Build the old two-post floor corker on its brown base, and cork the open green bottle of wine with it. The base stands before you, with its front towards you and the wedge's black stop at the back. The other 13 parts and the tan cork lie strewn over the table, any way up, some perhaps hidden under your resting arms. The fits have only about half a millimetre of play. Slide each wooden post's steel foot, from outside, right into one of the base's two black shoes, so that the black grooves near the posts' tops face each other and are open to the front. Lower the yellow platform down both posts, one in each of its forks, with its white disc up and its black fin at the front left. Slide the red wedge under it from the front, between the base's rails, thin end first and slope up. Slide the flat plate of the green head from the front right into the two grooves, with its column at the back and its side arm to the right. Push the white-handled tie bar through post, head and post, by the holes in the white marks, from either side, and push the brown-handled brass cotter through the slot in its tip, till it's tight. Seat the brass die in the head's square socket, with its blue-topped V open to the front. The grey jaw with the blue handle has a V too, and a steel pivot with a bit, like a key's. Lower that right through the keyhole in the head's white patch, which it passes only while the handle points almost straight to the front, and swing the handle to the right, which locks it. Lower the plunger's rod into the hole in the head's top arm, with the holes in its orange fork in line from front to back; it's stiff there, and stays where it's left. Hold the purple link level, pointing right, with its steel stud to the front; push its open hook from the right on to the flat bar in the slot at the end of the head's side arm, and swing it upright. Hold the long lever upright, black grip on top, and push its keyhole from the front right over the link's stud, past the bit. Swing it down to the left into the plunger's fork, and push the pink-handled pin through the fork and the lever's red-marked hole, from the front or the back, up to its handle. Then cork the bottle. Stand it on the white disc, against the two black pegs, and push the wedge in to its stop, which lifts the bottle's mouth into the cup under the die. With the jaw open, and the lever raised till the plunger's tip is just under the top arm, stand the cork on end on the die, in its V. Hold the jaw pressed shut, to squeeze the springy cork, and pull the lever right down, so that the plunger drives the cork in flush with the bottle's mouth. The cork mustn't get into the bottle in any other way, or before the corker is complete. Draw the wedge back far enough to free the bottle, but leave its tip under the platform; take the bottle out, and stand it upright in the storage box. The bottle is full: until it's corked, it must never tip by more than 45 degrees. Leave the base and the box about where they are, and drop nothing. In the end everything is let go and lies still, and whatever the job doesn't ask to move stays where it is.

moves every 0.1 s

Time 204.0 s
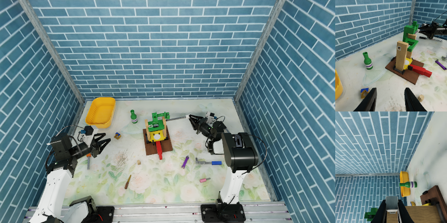C550 R529688397433499574500600501016 L427673353568526569571500430041

R498501500
hold
hold
L509504512504505501500
L517507524509509503500
L517507524510509504500
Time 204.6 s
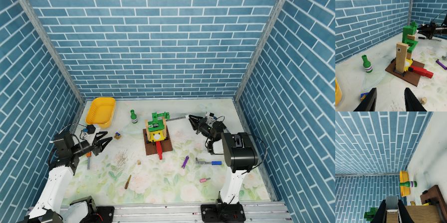C550 R529688397433500574500600501016 L430674357571525566567502426041

L521509526513511504500
L524506526517512506500
L523504522516511505500
L526506521516511505460
L528504521519512505460
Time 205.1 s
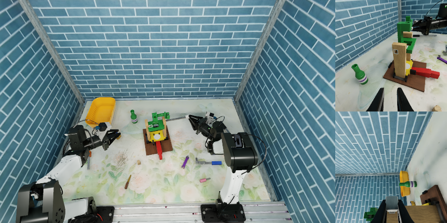C550 R529688397433500574500600501016 L439681366579522557556512418010

L527505520517512504480
L528508521516512504500
L529506522516513504500
L528505519515513503500
L529510518513512502500
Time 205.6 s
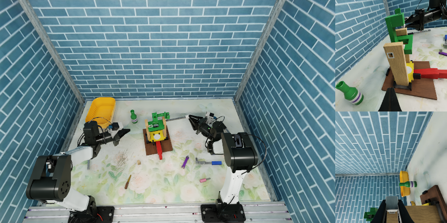C550 R529688397433500574500600501016 L449688373586519547542524413000

L528513517511511502500
L523509514509509502500
L523507512508507501500
L521505510507506501500
L521507509505505500500
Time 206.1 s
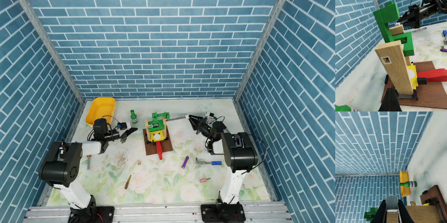C550 R529689397433500574500600501016 L458693378590518540533531411000

L520506508503504500500
L517503507503502500500
L516501506
L513501506
L510502506
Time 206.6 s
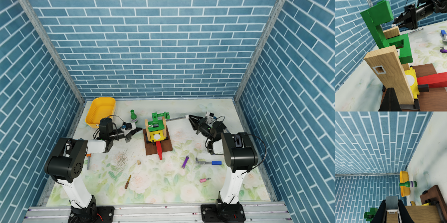C550 R529689397433500574500600501016 L464694379592517536529534411000

L508502507
L507502507
L507503506
L507503506
L508503505
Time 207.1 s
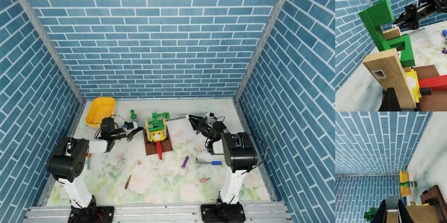C550 R529689397433500574500600501016 L465694380591517537530534411000

L508502505
L507503504
L505503504
L503503504
L503503504
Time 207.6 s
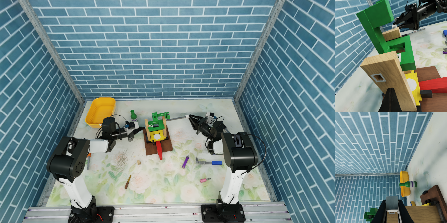C550 R529689397433500574500600501016 L467694380591517537530534411000

L503503504
L503503504
L503502503
L501501502
hold
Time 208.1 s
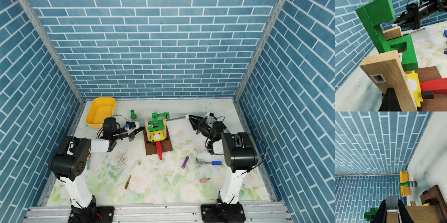C550 R529688397433500574500600501016 L467695381591517538531533411000

hold
hold
hold
R497500500500501500507
R495499500
R492499499
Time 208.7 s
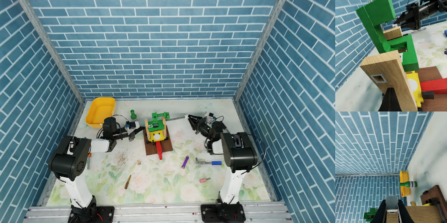C550 R528688397433499574500600501016 L467695381591517538531533411000

R492500498
R495500499
R496500498
R496500498
R497500498
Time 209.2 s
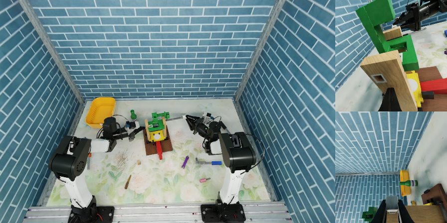C550 R525688396432499574500600501016 L467695381591517538531533411000

hold
R502500499
R503500499
R503500498
R503500498
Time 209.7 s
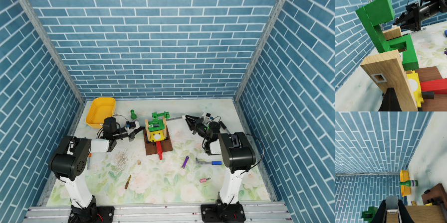C550 R524688396433499574500600501016 L467695381591517538531533411000

R502500499
hold
hold
hold
hold
hold
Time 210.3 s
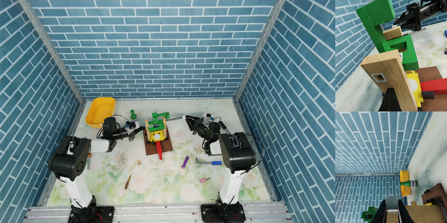C550 R525688396433499574500600501016 L467695381591517538531533411000

hold
R498500499
R495499499
R493499499
R490499498
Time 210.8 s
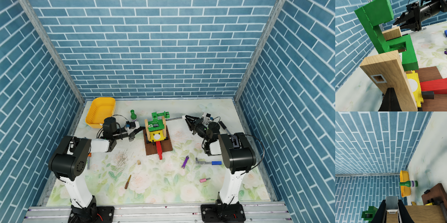C550 R524688396434500575500600500016 L467695381591517538531533411000

R488500498
R488500497
R488500497
R488500497
R486500497
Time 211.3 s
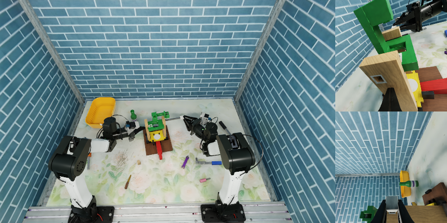C550 R521688395434500575500600500016 L467695381591517538531533411000

R484500496
R486500496
R488500497
R488500497
R488500497
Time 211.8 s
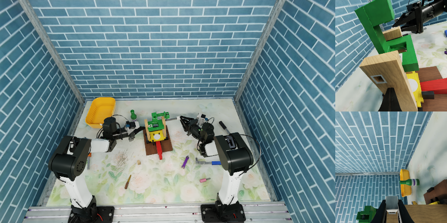C550 R516688395434500575501600501016 L467695381591517538531533411000

R488500497
R488500497
R488500497
R487500497
R490500497
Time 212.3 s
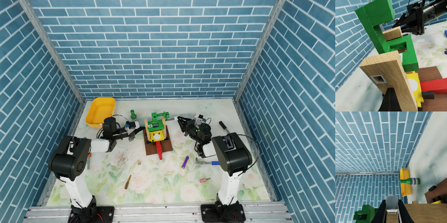C550 R513688394434500575501600501016 L467695381591517538531533411000

R490500497
R490499497
R491499497
R493499497
R495499498
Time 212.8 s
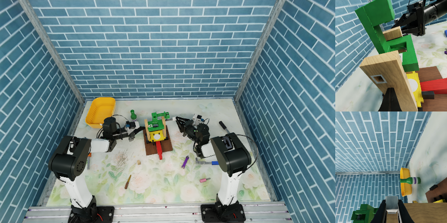C550 R511688393434500575501600501016 L467695381591517538531533411000

R496499498
R496499498
R496499498
R496500498
R497500499
R498500499
hold
